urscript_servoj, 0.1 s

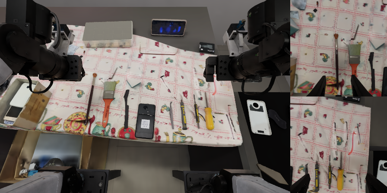R joints 0 78 67 -55 0 0, 318 -231 168, 41 0 -91, 0 -100 0, 94. L joints 0 78 67 -55 0 -1, 318 227 167, 41 0 -91, 0 -100 0, 43. Camera 56 -3 551, 43 2 -90, 2 -100 -1
servoj([0.0010, 1.3697, 1.1763, -0.9624, -0.0006, -0.0066]) # right
rq_move(3) # right
servoj([-0.0060, 1.3627, 1.1694, -0.9577, -0.0016, -0.0109]) # left
rq_move(140) # left

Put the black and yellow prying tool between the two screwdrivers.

halt
